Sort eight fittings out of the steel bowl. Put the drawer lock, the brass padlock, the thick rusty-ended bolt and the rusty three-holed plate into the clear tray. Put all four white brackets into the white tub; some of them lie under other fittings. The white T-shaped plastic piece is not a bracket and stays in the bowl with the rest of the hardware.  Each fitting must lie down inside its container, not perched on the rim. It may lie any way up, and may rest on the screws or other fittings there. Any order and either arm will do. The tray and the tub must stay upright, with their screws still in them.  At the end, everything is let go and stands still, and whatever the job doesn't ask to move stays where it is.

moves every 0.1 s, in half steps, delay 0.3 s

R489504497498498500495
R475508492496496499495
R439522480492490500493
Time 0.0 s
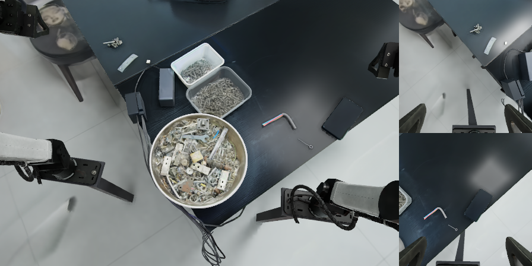C568 R609613334506588548599501486094 L396615364506589546599501485094

R409532467488488501495
R381540452484486500492
R368542442481486499494
R364552435477488500493
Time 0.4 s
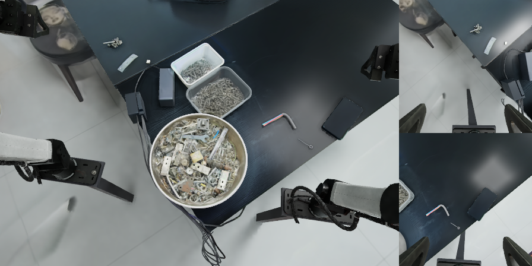C568 R602616334503589545600501492087 L396615364506589546599501485094

R368558432475492500495
R372558433475496500492
R372556435477496500495
R370558442477496500493
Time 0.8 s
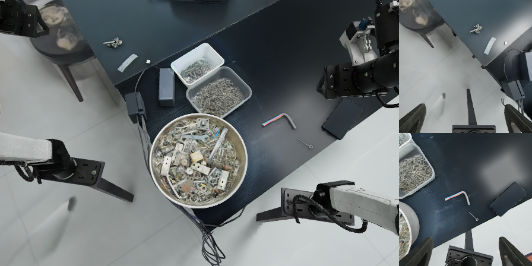C568 R577624327495593536599501512077 L396615364506589546599501485094

R368564449477496500495
R363562454480494501492
R357560457481492505495
R351558455482490509492
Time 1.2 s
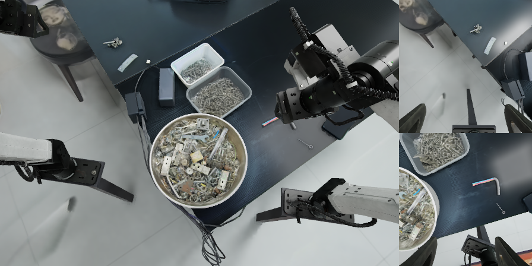C568 R549634315490597521596504527067 L396615364506589546599501485094

R344556453481486513495
R346546454482486517492
R349534457482486519495
R369524465484488518492
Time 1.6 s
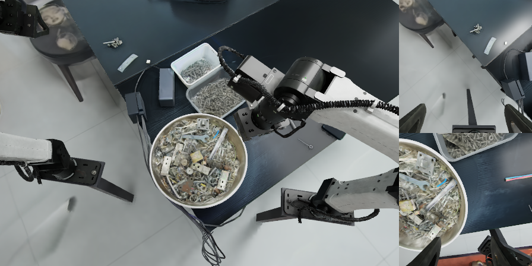C568 R530644309490599512593505536058 L396615364506589546599501485094

R388520466485488516495
R421512472489492513493
R443504477490496511495
R465496484492498508500
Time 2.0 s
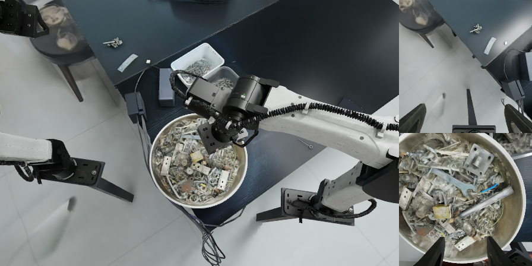C568 R508653303485599503589512544049 L396615364506589546599501485094

R479492489493500506500
R485494489495500503500
R487494491
R489494490
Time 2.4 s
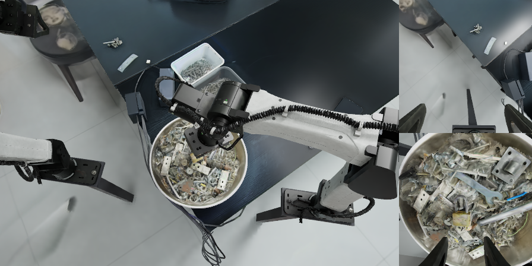C568 R501655301481598500587517547043 L396615364506589546599501485094

R489494490
R493498489
R498500492
R501502496
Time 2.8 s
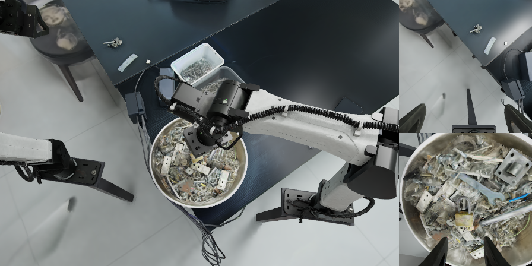C568 R500654301479598500587518547043 L396615364506589546599501485094

hold
hold
hold
hold
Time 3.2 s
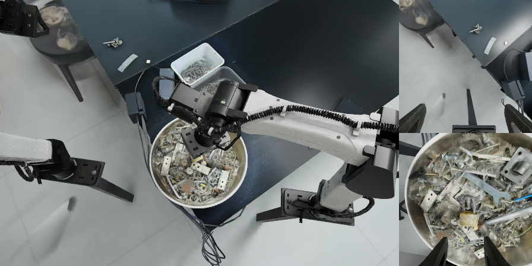C568 R499654300479598498586520546043 L396615364506589546599501485094

R503512497499500496500
R503524495498498492500
R502548493496496484500
R504568491495494479500
R504566493495494481500
R505554495496496484500
R506536499498496490500
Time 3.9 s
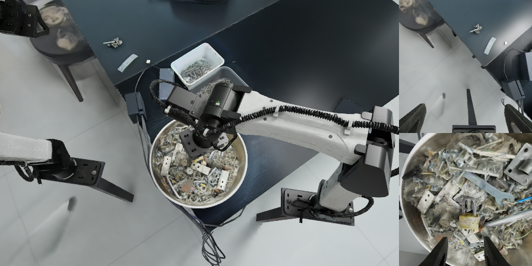C568 R498658299482598497587517546043 L396615364506589546599501485094

R504530499500496492500
R504522499500496494500
R504516499
R504510501
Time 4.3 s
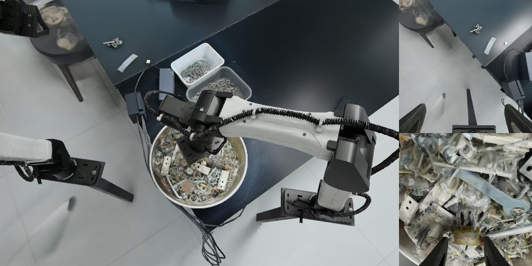C568 R498665298490599493588512547043 L396615364506589546599501485094

R504508501
R504508501
R504508501
R504508501
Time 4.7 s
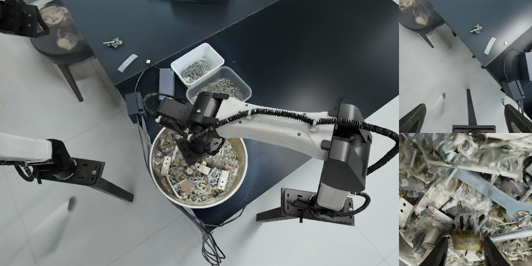C568 R498667298491599493588511547043 L396615364506589546599501485094

R506508500
R506506500500498498460
R504504501500498498460
R502502501500500498470
R502502501500500498470
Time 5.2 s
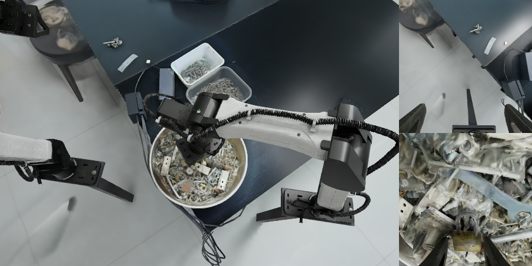C568 R498667298491599493587511547037 L396615364506589546599501485094

R502502501500500498470
R502494501
R502486501501500498490
R502466501505500495490
R502448501506500492490
R503420514510498489490
R510402524514496488490
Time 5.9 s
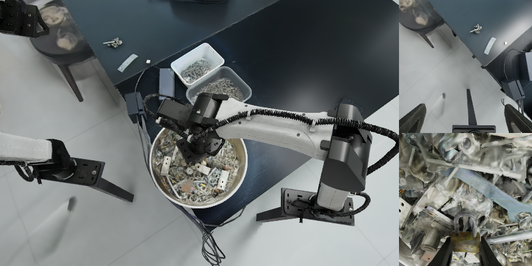C568 R498667298492599493587511548031 L396615364506589546599501485094

R523414568516484490490
R539436606516474490490
R548464643514464490490
R549480663515458494490
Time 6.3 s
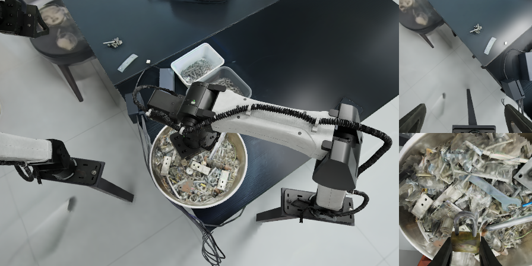C568 R495655301492600497585508552031 L396615364506589546599501485094

R542494659516452496490
R534502650516448500490
R525514632515448500490
R520524621515452502490
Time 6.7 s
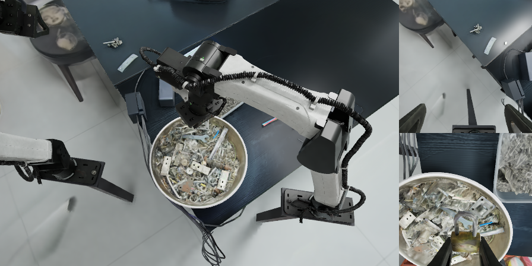C568 R500653322494600502578504562031 L396615364506589546599501485094

R511526600515460502490
R502522588516468506490
R494508567516476506490
R491498554516484508490
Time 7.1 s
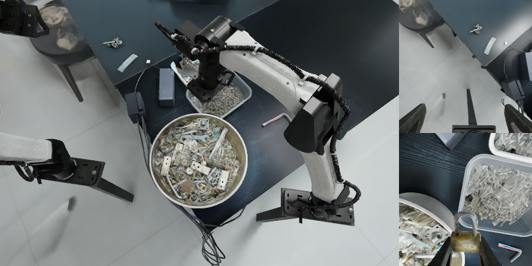C568 R505659342495600503563501577031 L396615364506589546599501485094

R491486539515490509490
R493480531512496507490
R496482526510500506490
R498482523509502504490
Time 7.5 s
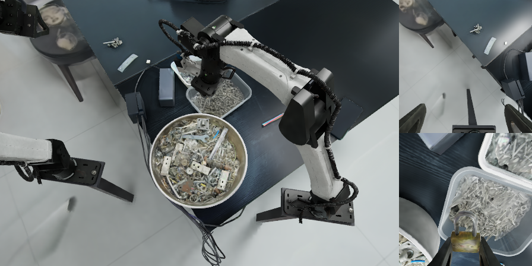C568 R506664349494600504553499585031 L396615364506589546599501485094

R498482523509502504490
R498482523507502504490
R499484519507502504490
R499490513505502503490
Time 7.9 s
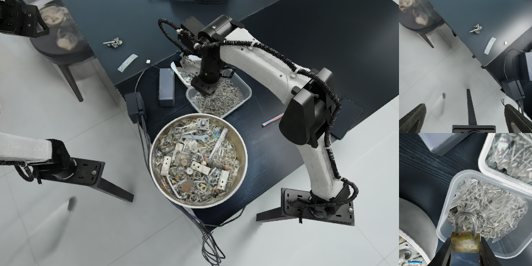C568 R506664350494600505552499586031 L396615364506589546599501485094

R501496504
R498496500
R498496499
R500496498
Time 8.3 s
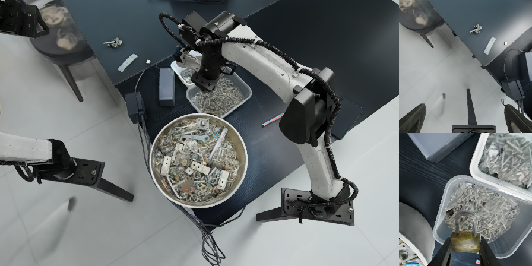C568 R506662353492599508552497585031 L396615364506589546599501485094

R498496499
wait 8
R502510501498500499490
R502524501495500497490
R504556501490500492490
R504590501484500485490
R506608500482500484490
R506608499482500484490
R506576499487500489490
R506552500492500492490
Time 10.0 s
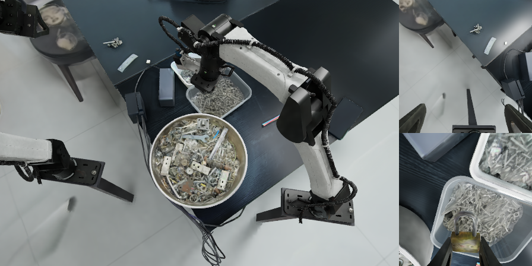C568 R505668353495600506552498585031 L396615364506589546599501485094

R506534500495500495490
R506524500495500495490
R506520499495500495490
R508520498495500495490
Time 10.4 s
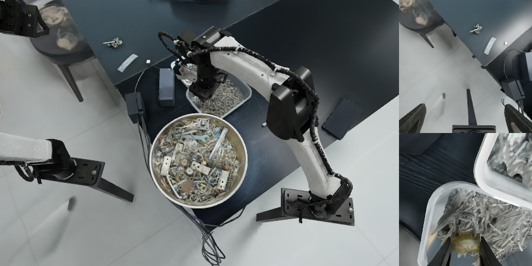C568 R505678353500600501552500585031 L396615364506589546599501485094

R509522496495500495490
R511522495495500495490
R511520495495500495514
R509518496495500495514
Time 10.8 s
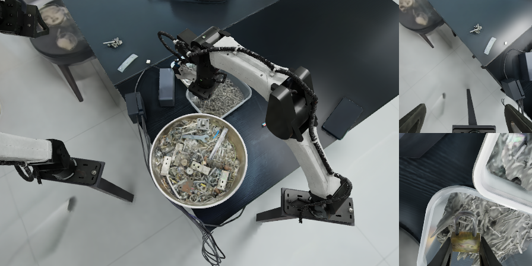C568 R505679354499600501552499585031 L396615364506589546599501485094

R507514494495500495513
R506510492
R505504495
R503496495
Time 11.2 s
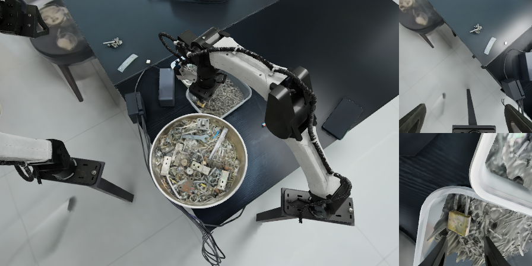C568 R505681354500600500553500585044 L396615364506589546599501485094

R503486495500498500500
R501478496502500501500
R500454498506500507500
R500432498511500510500
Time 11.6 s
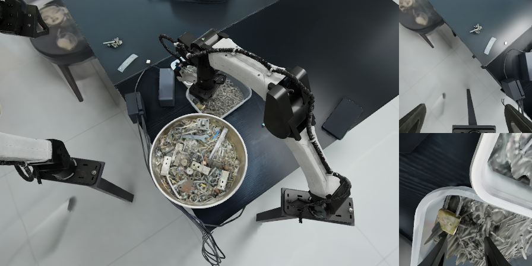C568 R506682354501600499553500585044 L396615364506589546599501485094

R498398482517498516500
R496364466520498522500
R485356425523496525500
R471368392521494526500
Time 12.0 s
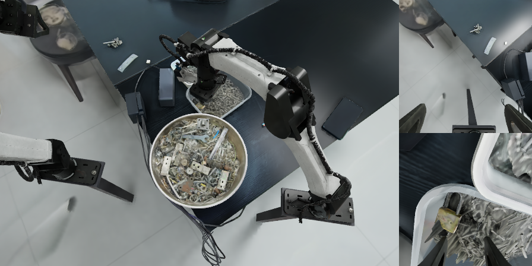C568 R506681353501600499552500585044 L396615364506589546599501485094

R463412353513492519500
R459444343508494516500
R465468344503498514496
R470474349501502514500
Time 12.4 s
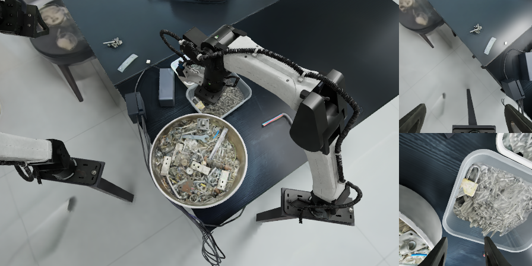C568 R508664340496600504548498587044 L396615364506589546599501485094

R471472361502504516495
R472468371502504518500
R474470395502506518500
R476472413502508516500
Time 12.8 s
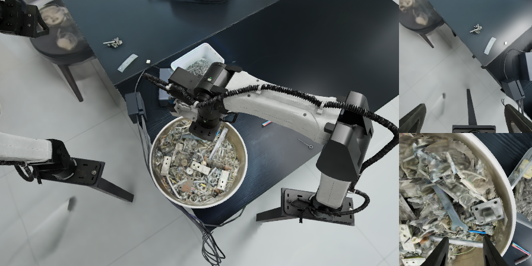C568 R505662312496600502541500591040 L396615364506589546599501485094

R481474441502510516495
R485476458502510516495
R488474478502510516500
R489474488502508516500
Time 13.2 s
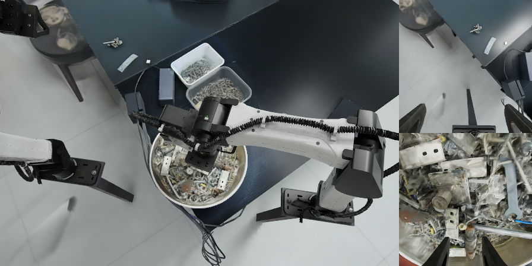C568 R502661295495600502538500593037 L396615364506589546599501485094

R488472493502508516500
R488474495501506514500
R488474495501504514500
R488474495503504514500
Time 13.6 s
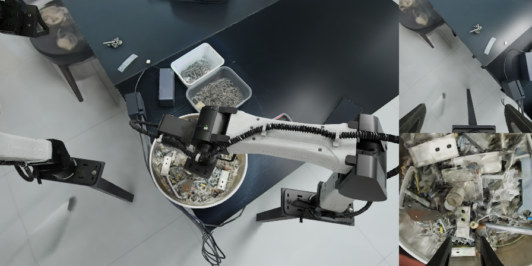C568 R502661292495600501540501592034 L396615364506589546599501485094

R490476494503504514500
R492484494502502510500
R495496497
R498504500
